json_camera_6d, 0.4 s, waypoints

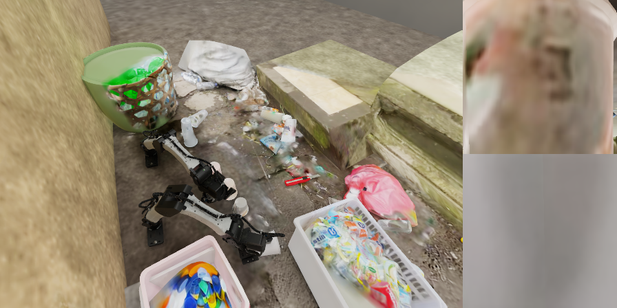R 83 418 956, 32 55 77, 22 75 -63, 89. L -14 158 1110, 60 10 80, -58 -63 52, 93. Camera 1034, 0 -64 -77
{"right": {"position": [0.083, 0.418, 0.956], "rotation": [0.923, -0.367, -0.117, 0.218, 0.747, -0.628], "gripper": 0.089}, "left": {"position": [-0.014, 0.158, 1.110], "rotation": [-0.553, 0.772, 0.314, -0.582, -0.627, 0.518], "gripper": 0.093}}

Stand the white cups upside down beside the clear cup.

{"right": {"position": [0.083, 0.418, 0.956], "rotation": [0.923, -0.368, -0.116, 0.219, 0.747, -0.628], "gripper": 0.079}, "left": {"position": [-0.015, 0.159, 1.110], "rotation": [-0.553, 0.772, 0.313, -0.582, -0.627, 0.518], "gripper": 0.094}}
